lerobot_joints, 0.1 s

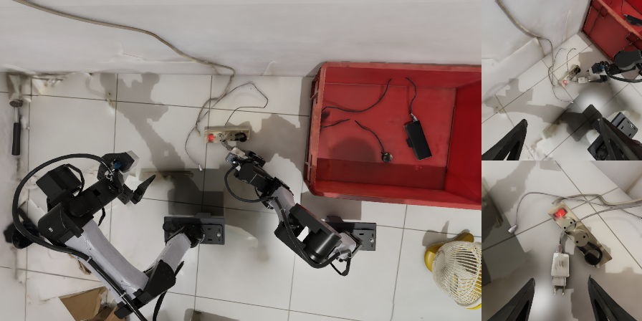R joints 53 123 47 30 -1 -2, 262 104 112, 39 57 -72, 83 -56 0, 62. L joints 36 86 98 -94 37 75, 269 331 457, 45 -41 -79, -67 -74 1, 87. Camera 349 -30 1201, -8 12 -99, 0 -99 -12
{"right_j1.pos": 53.4, "right_j2.pos": 123.4, "right_j3.pos": 46.8, "right_j4.pos": 29.7, "right_j5.pos": -1.3, "right_j6.pos": -1.9, "right_grip.pos": 67, "left_j1.pos": 36.0, "left_j2.pos": 85.7, "left_j3.pos": 97.8, "left_j4.pos": -93.8, "left_j5.pos": 37.0, "left_j6.pos": 75.3, "left_grip.pos": 95}

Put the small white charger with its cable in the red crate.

{"right_j1.pos": 53.7, "right_j2.pos": 126.6, "right_j3.pos": 48.0, "right_j4.pos": 29.8, "right_j5.pos": 0.2, "right_j6.pos": -0.7, "right_grip.pos": 67, "left_j1.pos": 36.0, "left_j2.pos": 85.8, "left_j3.pos": 97.8, "left_j4.pos": -93.8, "left_j5.pos": 37.0, "left_j6.pos": 75.3, "left_grip.pos": 96}
